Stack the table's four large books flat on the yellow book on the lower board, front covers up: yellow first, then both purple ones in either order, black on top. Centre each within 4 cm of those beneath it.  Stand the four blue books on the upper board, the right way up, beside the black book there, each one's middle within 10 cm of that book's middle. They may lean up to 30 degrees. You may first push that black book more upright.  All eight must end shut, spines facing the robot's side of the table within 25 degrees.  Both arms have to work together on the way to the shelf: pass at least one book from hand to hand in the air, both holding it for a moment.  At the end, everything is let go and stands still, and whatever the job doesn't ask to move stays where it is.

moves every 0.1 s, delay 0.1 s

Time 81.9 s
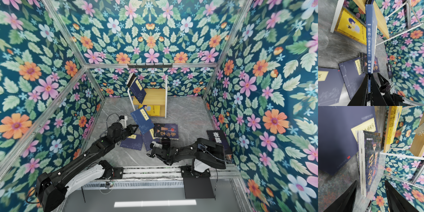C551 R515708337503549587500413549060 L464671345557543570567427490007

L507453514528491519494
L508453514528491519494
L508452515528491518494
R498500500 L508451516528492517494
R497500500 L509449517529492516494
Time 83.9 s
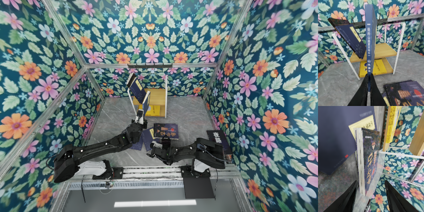C551 R516707337505548588499412548060 L474654359514511598598513485007

L507467497509501494494
L507469497508502493494
L507470496508502493494
L507474497506502493494
L504481498505501494494
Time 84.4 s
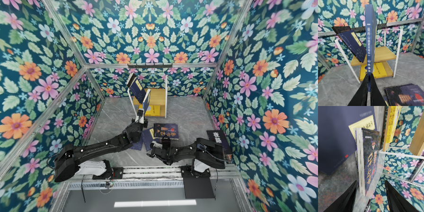C551 R516707337505548588499412548060 L475649359514506599598513485007

L501488499503500496494
L500495500
hold
hold
hold
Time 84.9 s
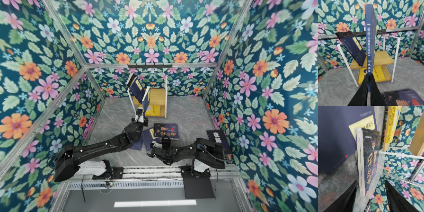C551 R516707337505548588499412548060 L475645359514501599599509486007

hold
L500502515
L500503530
L500504539
L500506544
L503505544500504500494
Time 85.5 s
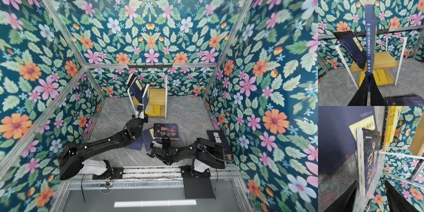C551 R516707337505548588499412548060 L474645367511502599599510489007

L505503542500505499494
L505502543500504498494
L505502543500504498494
L504502542501504498494
L499503543500504498494
